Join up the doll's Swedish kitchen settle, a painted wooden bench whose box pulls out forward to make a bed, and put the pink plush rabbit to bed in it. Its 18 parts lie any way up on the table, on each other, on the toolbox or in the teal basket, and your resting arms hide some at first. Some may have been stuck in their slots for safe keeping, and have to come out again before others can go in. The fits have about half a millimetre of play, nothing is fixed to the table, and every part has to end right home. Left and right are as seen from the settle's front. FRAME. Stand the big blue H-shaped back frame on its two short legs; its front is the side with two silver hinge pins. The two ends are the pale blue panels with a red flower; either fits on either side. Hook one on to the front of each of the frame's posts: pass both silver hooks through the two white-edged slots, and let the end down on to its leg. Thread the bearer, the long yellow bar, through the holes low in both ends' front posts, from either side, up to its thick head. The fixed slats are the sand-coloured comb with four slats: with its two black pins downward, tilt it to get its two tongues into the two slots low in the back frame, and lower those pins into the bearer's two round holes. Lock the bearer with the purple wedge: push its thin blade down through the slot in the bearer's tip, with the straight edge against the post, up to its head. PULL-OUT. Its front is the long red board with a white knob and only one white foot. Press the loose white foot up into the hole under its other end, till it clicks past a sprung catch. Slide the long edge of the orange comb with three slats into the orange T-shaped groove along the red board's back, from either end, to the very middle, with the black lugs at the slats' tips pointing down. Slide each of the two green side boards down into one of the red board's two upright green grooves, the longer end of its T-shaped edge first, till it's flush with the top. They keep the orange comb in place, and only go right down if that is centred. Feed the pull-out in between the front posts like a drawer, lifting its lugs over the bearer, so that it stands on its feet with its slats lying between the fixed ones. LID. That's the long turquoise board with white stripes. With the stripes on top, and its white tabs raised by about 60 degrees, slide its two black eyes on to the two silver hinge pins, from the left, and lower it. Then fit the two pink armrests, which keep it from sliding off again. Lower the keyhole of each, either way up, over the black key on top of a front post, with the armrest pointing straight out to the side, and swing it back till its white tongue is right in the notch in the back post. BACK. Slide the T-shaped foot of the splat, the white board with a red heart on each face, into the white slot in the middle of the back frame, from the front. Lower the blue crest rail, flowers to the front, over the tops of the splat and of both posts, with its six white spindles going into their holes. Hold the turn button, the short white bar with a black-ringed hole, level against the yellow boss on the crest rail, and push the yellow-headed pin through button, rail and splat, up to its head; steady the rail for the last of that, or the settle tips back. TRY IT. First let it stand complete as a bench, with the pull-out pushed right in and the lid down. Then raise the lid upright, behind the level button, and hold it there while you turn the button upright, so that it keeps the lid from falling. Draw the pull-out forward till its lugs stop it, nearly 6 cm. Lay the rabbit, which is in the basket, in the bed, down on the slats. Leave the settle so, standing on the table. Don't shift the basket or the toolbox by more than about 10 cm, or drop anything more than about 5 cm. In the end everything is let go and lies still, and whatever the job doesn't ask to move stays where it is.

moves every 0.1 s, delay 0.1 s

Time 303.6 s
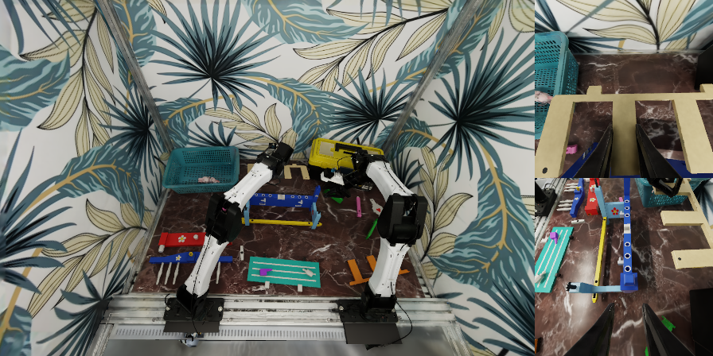C550 R567684388432573506506498600039 L507683414492578562600507503029

L495437448503501510490
L494445443503501511490
L493454445504501511490
L492463450504500510490
L491472458504500509490
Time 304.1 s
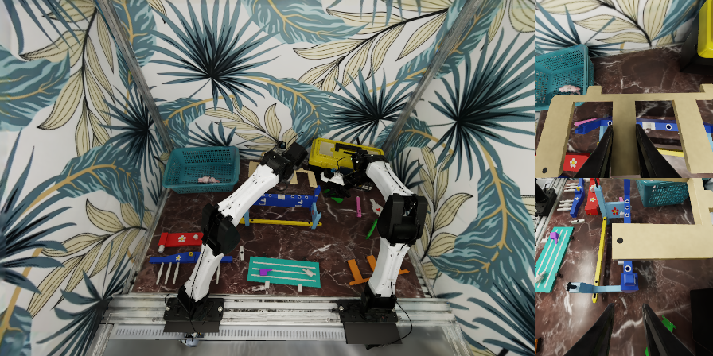C550 R567684387432573506506498600039 L509665394487576564598520497029

L491485461505500509490
L491496461506500508490
L493499464507500507490
L498504473509500503490
L499508481510499501490
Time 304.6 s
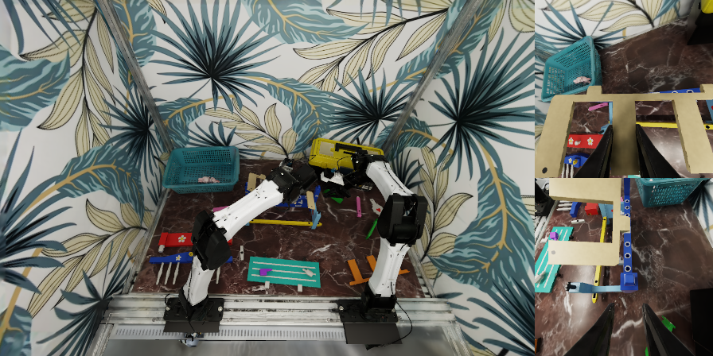C550 R567684388432573506506498600039 L508667376479574564593535491029

L498512485510499500490
L499503493510498498490
L500499496510498496490
L500495499510498495490
L498497497508499496490
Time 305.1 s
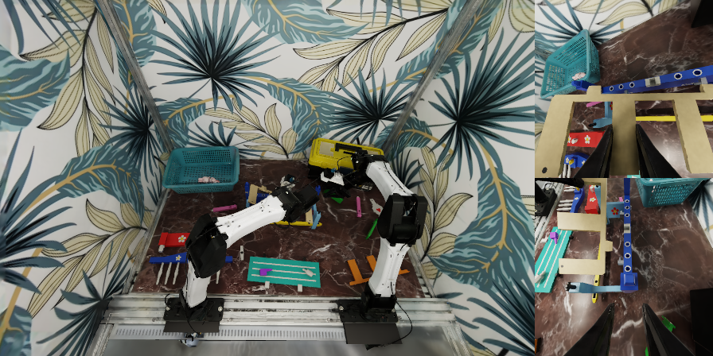C550 R567684388432573506506498600039 L509678370476570567591540491029

L499496498507499496490
L499495498507499496490
L499493499507499497490
L498492499507499497490
L499491499506498497490
